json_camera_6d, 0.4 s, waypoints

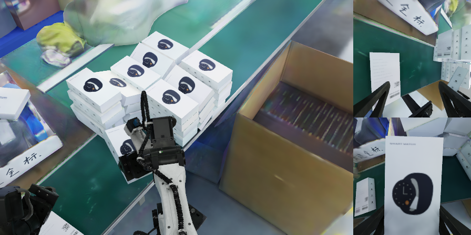R -121 121 911, -55 13 82, 77 -31 56, 79. L -339 226 817, -3 -10 99, 44 -89 -7, 94. Camera 912, -1 -63 -78
{"right": {"position": [-0.121, 0.121, 0.911], "rotation": [-0.334, -0.940, -0.070, 0.766, -0.314, 0.562], "gripper": 0.079}, "left": {"position": [-0.339, 0.226, 0.817], "rotation": [-0.895, -0.440, -0.072, 0.444, -0.893, -0.072], "gripper": 0.094}}

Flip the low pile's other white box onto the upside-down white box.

{"right": {"position": [-0.158, 0.110, 0.869], "rotation": [-0.005, -1.000, 0.010, 0.653, 0.005, 0.757], "gripper": 0.069}, "left": {"position": [-0.325, 0.175, 0.783], "rotation": [-0.922, -0.388, 0.017, 0.347, -0.842, -0.413], "gripper": 0.094}}
